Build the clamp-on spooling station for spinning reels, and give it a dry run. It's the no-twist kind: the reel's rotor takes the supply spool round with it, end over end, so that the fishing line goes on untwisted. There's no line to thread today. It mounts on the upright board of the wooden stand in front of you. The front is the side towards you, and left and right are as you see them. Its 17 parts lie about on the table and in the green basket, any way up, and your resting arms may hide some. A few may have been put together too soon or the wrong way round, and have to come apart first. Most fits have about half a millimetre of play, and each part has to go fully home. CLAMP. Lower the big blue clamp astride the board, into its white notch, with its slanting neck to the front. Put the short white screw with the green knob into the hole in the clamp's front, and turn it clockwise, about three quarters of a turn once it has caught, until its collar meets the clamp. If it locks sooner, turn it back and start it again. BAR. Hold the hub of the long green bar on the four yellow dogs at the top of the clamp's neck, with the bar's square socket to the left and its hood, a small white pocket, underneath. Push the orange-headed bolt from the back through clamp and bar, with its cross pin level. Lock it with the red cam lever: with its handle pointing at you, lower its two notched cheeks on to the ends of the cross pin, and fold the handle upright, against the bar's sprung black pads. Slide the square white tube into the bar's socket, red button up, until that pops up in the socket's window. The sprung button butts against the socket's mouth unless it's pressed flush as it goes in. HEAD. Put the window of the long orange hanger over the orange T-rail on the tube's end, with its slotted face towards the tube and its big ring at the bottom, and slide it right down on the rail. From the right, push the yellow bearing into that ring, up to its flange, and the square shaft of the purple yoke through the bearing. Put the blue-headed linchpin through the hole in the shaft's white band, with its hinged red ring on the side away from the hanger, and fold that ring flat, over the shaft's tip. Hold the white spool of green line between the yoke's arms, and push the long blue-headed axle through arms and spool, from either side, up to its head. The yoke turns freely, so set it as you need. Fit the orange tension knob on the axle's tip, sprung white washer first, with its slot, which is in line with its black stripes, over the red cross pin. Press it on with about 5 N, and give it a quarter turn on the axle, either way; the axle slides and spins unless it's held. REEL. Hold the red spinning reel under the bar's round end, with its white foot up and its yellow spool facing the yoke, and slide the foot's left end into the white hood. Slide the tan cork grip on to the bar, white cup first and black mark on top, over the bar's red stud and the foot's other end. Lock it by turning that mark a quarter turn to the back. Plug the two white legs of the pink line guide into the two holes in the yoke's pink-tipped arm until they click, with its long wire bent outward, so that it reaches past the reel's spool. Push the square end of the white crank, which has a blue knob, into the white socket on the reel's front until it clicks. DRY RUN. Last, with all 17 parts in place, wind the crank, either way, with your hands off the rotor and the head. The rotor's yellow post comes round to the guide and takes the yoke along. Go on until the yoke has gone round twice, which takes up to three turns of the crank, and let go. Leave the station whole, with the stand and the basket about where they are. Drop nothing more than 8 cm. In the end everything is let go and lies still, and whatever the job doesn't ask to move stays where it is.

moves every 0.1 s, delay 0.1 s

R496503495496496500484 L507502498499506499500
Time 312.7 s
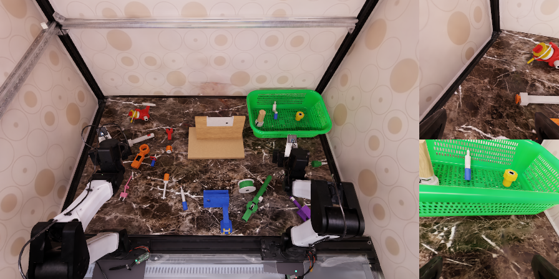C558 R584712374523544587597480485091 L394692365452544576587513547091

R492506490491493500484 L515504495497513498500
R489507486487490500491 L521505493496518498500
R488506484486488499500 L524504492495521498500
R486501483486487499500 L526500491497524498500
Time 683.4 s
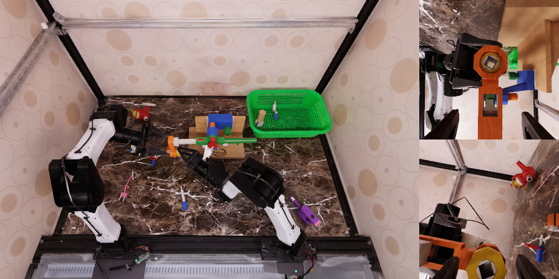C558 R465697362421488561499598518058 L453683360588548503497498600064

R500500500500500500495
R500500500500500500495
R500501500500500500492
R500500500500500500492
R500501500500500500492
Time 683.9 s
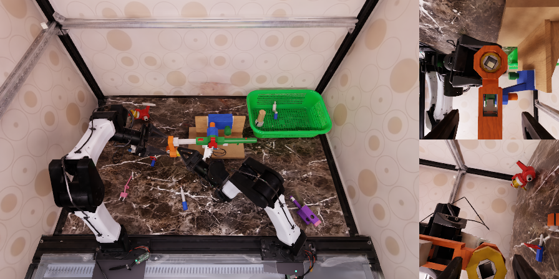C558 R465697362421488561499598518049 L453683360588548503497498600064

R500500500500500500492
R500500500500500500492
R500500500500500500492
R501501500500500500492
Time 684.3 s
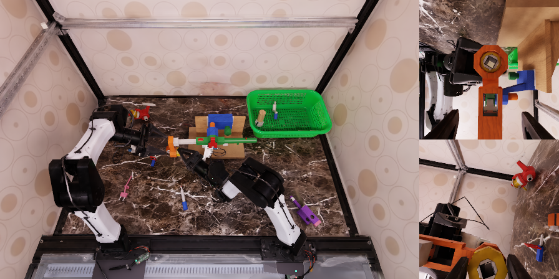C558 R465697362421488561498598518039 L453683360588548503497498600064

R501501500500500500495
R501501500500500500495
R501501500500500500506
hold
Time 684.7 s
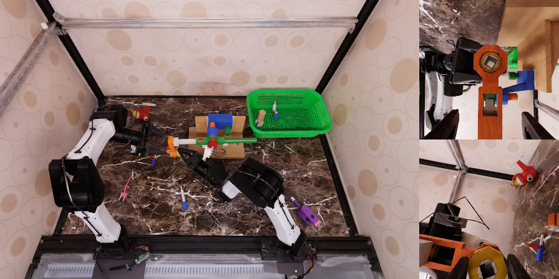C558 R465697362421488560498598518038 L453683360588548503497498600064

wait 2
R496510497495498497500
R491520493490496495500
R493521492483497495500
R495523491477498494500
R497522490473498493500
R498524490471498492500
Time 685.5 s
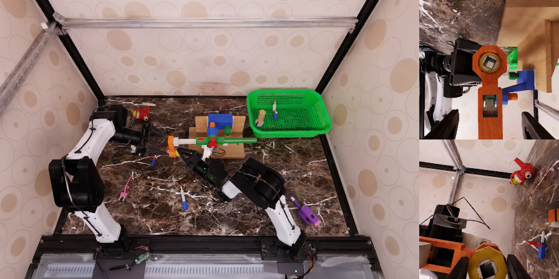C558 R464697362421491561497599511038 L453683360588548503497498600064

R498522490471498493500
R498520490472498494500
R498518490472498494500
R497516491473497495500
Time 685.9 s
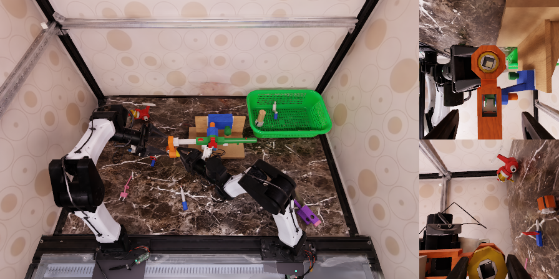C558 R464697361421504561498600491038 L453683360588548503497498600064

R498515492473497495500
R499515493473497495500
R500506496477498497500
R501497499481498499500
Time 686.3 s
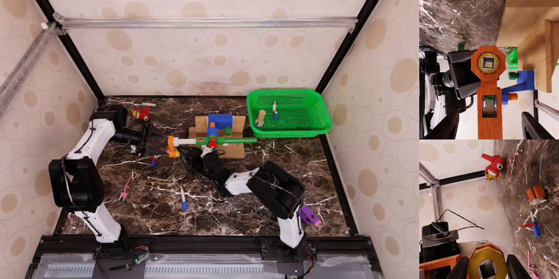C558 R464697361421516559499596472038 L453683360588548503497498600064

R502498500486500499500
R504499500490501499500
R504500500494501499500
R504501500496500498500
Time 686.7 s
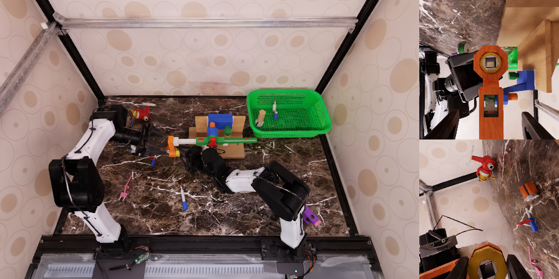C558 R464697362421522557499593463038 L453683360588548503497498600064

R503500500497500498500
R503500499497500498500
R502500499497500498500
R503500499497500498500
R503500499497500498500
R502500499497500499500
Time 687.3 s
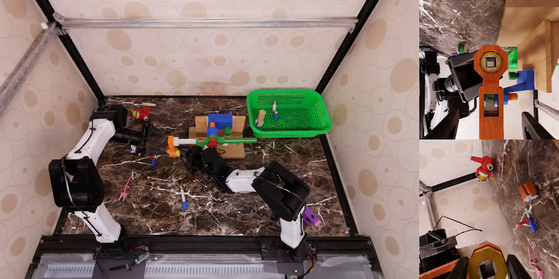C558 R465697362421523557500593462038 L453683360588548503497498600064

hold
hold
hold
R501500499500500500514
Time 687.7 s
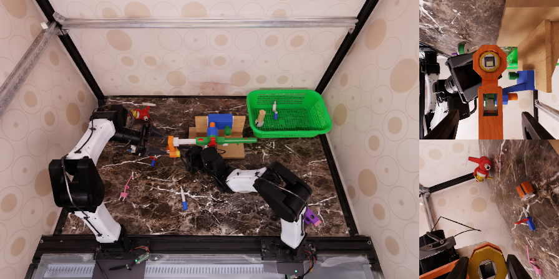C558 R465697361421525557501592460038 L453683360588548503497498600064

R501500499500500500514
R501499499501500500509
R501496501
R506496497
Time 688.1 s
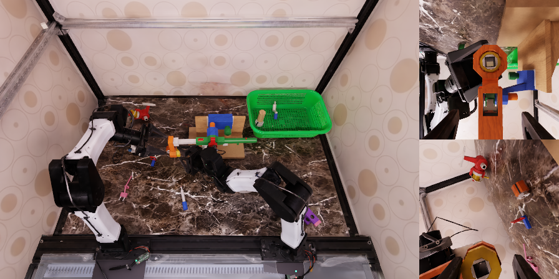C558 R465699361421527555502591459051 L453683360588548503497498600064

R510498494
R512499492
R511500493501500500500
R511496494502500500500
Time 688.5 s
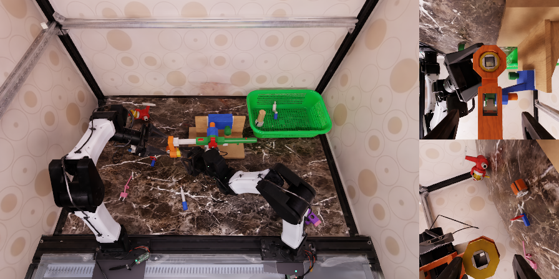C558 R467699359421527555502591459051 L453683360588548503497498600064

R511487495503500501500
R509486497503501502500
R505490500503501501500
R503498501
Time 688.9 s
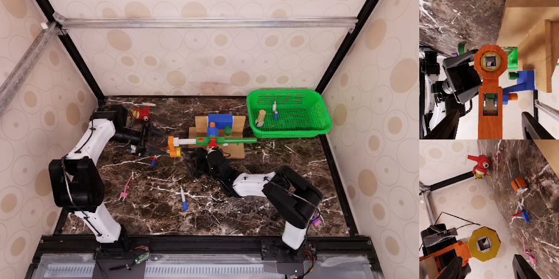C558 R470696357421525556501592460051 L453683360588548503497498600064

R502502501
R502502501
R502502501
R502502501
R502501501
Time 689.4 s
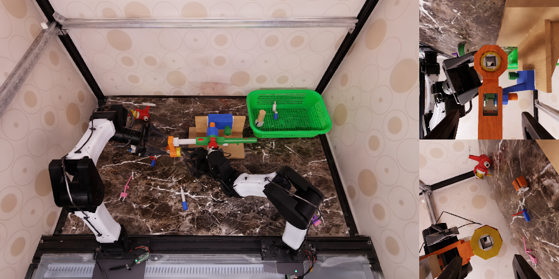C558 R470696356421525556501592460051 L453683360588548503497498600064

R501500502
R501499502
R500498502
R500498501
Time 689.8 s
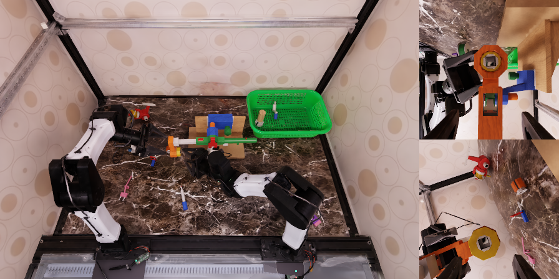C558 R470696356421526556502592460051 L453683360588548503497498600064

hold
hold
hold
hold
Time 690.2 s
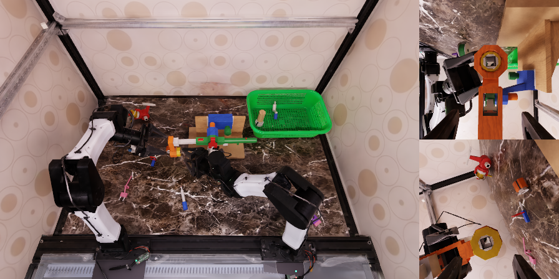C558 R470696357421525556501592461051 L453683360588548503497498600064

hold
R506506493500497497510
R512511486501493493510
R518511482501492491506
R518505481501491492500
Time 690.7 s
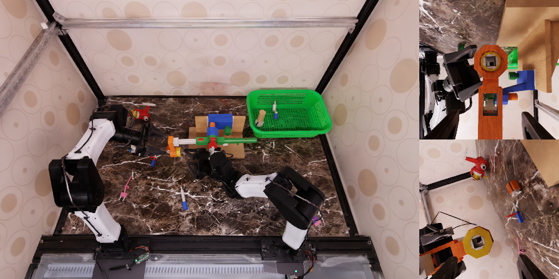C558 R473699355421528555506592461061 L453683360588548503497498600064

R517502481501491493500
R517506481500492493500
R518510481499492492500
R518511481499492491500
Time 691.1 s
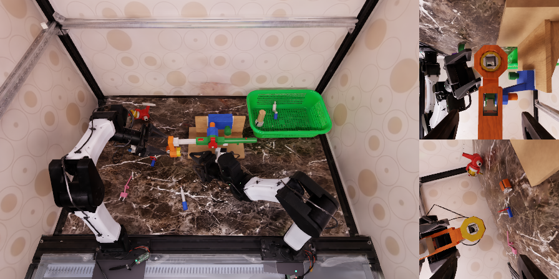C558 R479699351420531551513592464061 L453683360588548503497498600064

R517508482500493492500
R516506482500493493500
R515507482499493494500
R514507483499493494500
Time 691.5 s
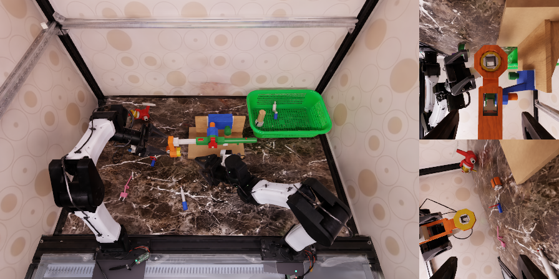C558 R485699347419535547520592466061 L453683360588548503497498600064

R514508482499492494500
R515509480499492493500
R517510478499491493500
R519511476499490492500
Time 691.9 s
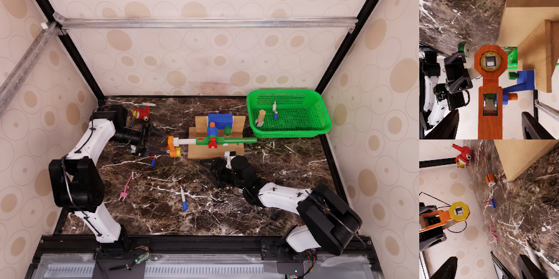C558 R490700343418538543526591469061 L453683360588548503497498600064

R522512474498489491500
R524512471498489491500
R526512469498488491500
R527513468498488491500
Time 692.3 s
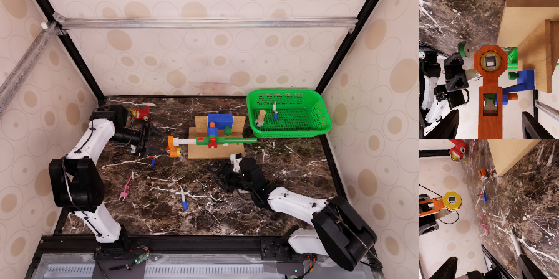C558 R497701338418542538534590473061 L453683360588548503497498600064

R527513468498488491500
R526513468498488491500
R525512468498488491500
R524512468497488492500
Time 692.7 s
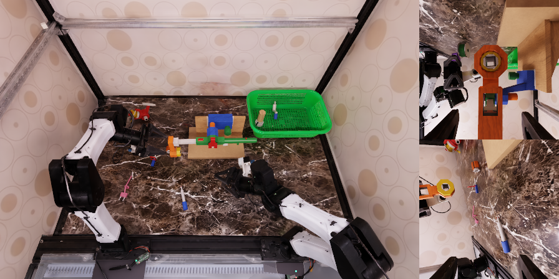C558 R506701332418546534541589479061 L453683360588548503497498600064

R523513468497488492500
R522513467496488493500
R521512467496488493500
R521511467496488493500
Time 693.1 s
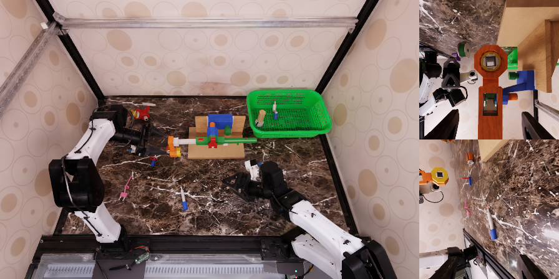C558 R514701326418550529547587485061 L453683360588548503497498600064

R521508467497488494500
R520505467498487494500
R520502467500486494500
R520499468502485494500
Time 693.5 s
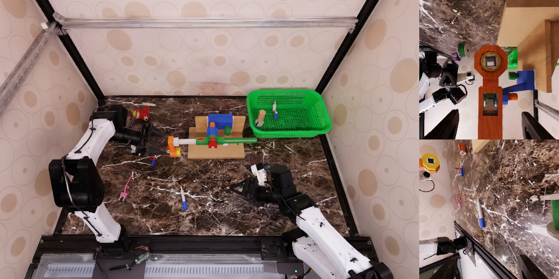C558 R522702319420555524555583492061 L453683360588548503497498600064

R524500469502485492500
R527504469501485490500
R529506467500484490500
R529506465500483490500
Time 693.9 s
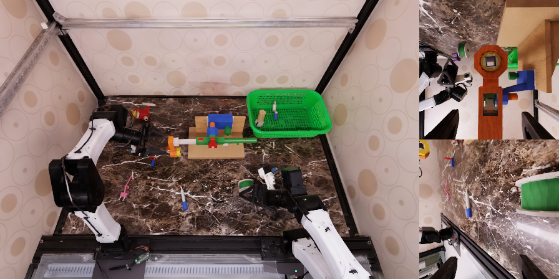C558 R530703316424561522562578501061 L453683360588548503497498600064

R529502463501482490500
R528499462501481490500
R529495464502480489500
R530493466502479488500
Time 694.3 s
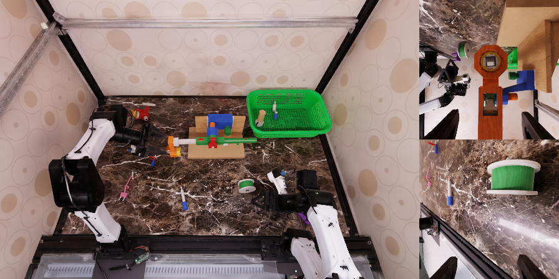C558 R542705311431569520572569511061 L453683360588548503497498600064

R533493472502480487500
R536494477502481486500
R524495480500484490500
R523496482500484489500
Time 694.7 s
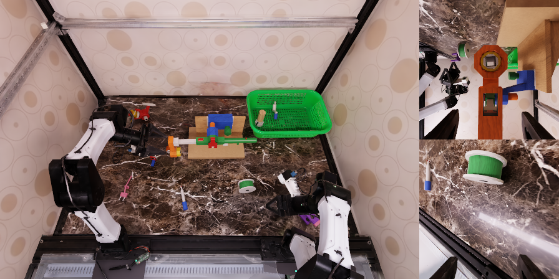C558 R556704309442579518581554524061 L453683360588548503497498600064

R526497484500485487500
R534497488502487484500
R537498491503488483500
R534499491502487484500
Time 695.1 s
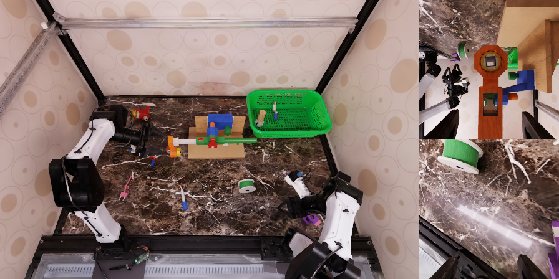C558 R567705309455587517586537536061 L453683360588548503497498600064

R533499492502487484500
R531499494502487485500
R528499494502488486500
R519498494501491491500
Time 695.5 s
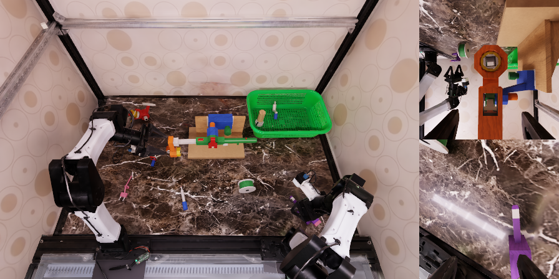C558 R581706308473594519587515547061 L453683360588548503497498600064

R515498494500493493500
R512497495500494495500
R511496495500495495500
R508496495499497497500
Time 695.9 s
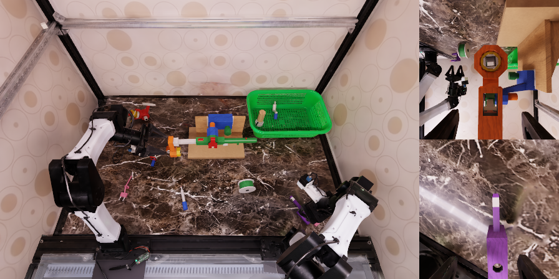C558 R587707308482596521585505552061 L453683360588548503497498600064

R504497494499497499500
R502498494499498500500
R501499493499498500500
R500501492
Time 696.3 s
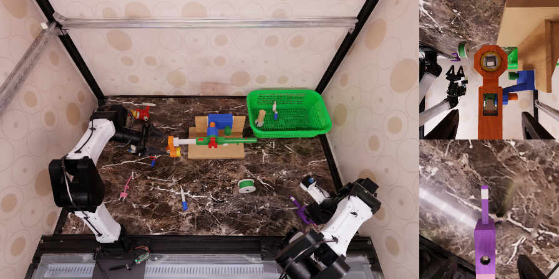C558 R591707308486597522584500554061 L453683360588548503497498600064

R499502492499499501500
R495502492498499503500
R491502493498499504500
R489501493497499505500
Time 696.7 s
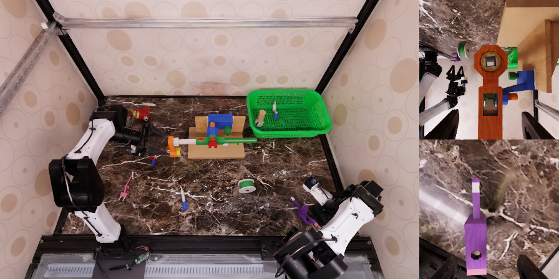C558 R594707307490597524584495555061 L453683360588548503497498600064

R488501493497500506500
R488501493497501506500
R487501493497501506500
R487501493497501506500
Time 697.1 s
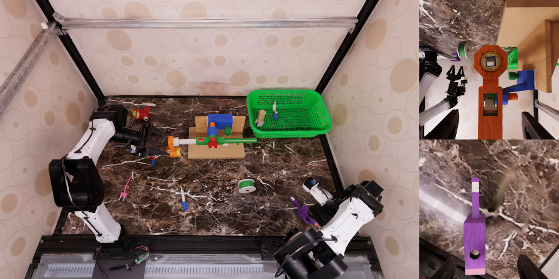C558 R594707307490597523583495555061 L453683360588548503497498600064

R489501494497501505500
R491500496498501504500
R494500498
R497500499
